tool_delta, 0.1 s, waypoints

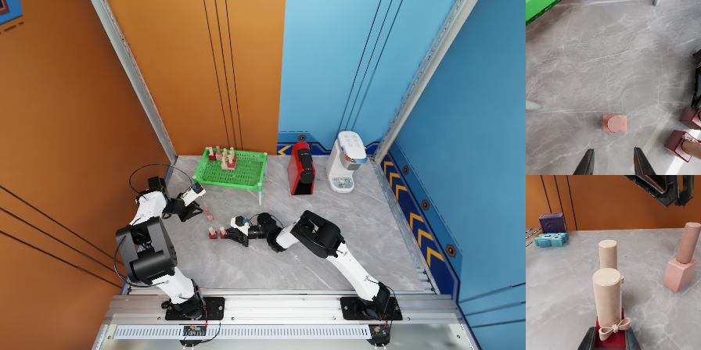R -155 863 394, -99 12 1, 1 2 100, 22. L -272 780 468, 52 77 37, 59 -1 -80, 30. Camera 892, 0 77 64, 100 1 0

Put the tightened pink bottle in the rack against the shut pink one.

R500501500500501500478 L500500502500499500501
